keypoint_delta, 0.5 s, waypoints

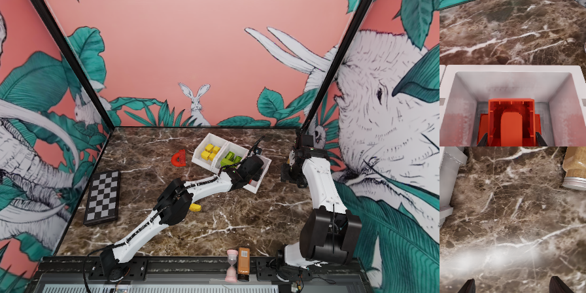R 295 724 416, 5 97 23, 98 -1 -18, 55. L 178 815 546, 41 56 72, 87 -1 -50, 31. Camera 887, 1 77 63, 100 -1 0

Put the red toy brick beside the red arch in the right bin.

R501499500504500499495500501 L499521497507507491481505505
